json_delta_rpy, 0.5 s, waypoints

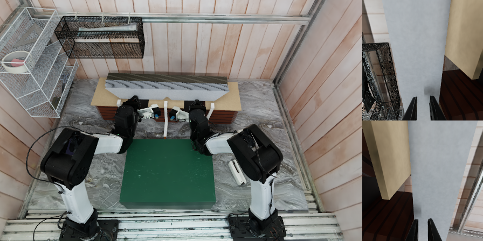R 480 -104 147, 99 -6 -16, 16 0 99, 14. L 495 164 158, 99 -6 -15, -15 2 -99, 14. Camera -123 -11 898, 56 -2 -83, -2 -100 1

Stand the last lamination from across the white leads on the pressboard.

{"right": {"position": {"x": 2.9, "y": -0.4, "z": 3.5}, "rotation": {"roll": 0.3, "pitch": -0.5, "yaw": -0.1}}, "left": {"position": {"x": 3.3, "y": 0.2, "z": -6.2}, "rotation": {"roll": 0.6, "pitch": 0.8, "yaw": 0.1}, "grip": 0.15}}
